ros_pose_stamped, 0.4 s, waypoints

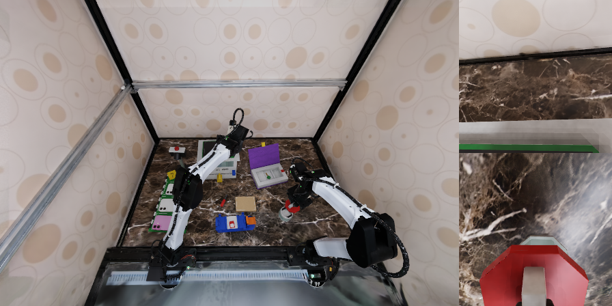R 207 -256 104, 1 1 -100, -88 -47 -2, 12. L 523 65 217, 79 20 -58, 7 -97 -23, 94. Camera -130 60 887, 64 -1 -76, -1 -100 0
right_pose: {position: {x: 0.2071, y: -0.2560, z: 0.1044}, orientation: {x: -0.856, y: 0.517, z: -0.004, w: 0.007}}
right_gripper: {position: 0.0116}
left_pose: {position: {x: 0.5226, y: 0.0649, z: 0.2173}, orientation: {x: -0.889, y: 0.020, z: -0.442, w: 0.121}}
left_gripper: {position: 0.0942}

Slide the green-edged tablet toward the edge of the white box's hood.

right_pose: {position: {x: 0.2459, y: -0.3093, z: 0.0877}, orientation: {x: -0.873, y: 0.488, z: -0.002, w: 0.014}}
right_gripper: {position: 0.0046}
left_pose: {position: {x: 0.5207, y: 0.0643, z: 0.2065}, orientation: {x: -0.884, y: 0.018, z: -0.454, w: 0.112}}
left_gripper: {position: 0.0946}
